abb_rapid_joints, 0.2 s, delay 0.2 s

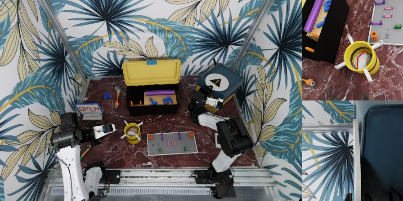R joints 17 96 47 49 59 90, 441 -315 229, 75 -66 -2, -2 1 -100, 13. L joints 18 46 63 -85 47 91, 162 227 264, 46 -61 -65, -89 -27 -38, 24. Camera -146 11 974, 56 2 -83, 0 -100 -2
T_ROB_R: MoveAbsJ [17.3,96.5,47.4,49.0,59.5,90.2], vmax, fine, tool0;
T_ROB_R: g_MoveTo 13.2;
T_ROB_L: MoveAbsJ [18.3,46.3,63.2,-84.7,46.9,91.3], vmax, fine, tool0;
T_ROB_L: g_MoveTo 23.8;

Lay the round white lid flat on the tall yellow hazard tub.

T_ROB_R: MoveAbsJ [17.2,96.5,47.8,48.4,59.3,90.2], vmax, fine, tool0;
T_ROB_R: g_MoveTo 0.0;
T_ROB_L: MoveAbsJ [18.6,46.3,63.0,-84.8,46.1,91.2], vmax, fine, tool0;
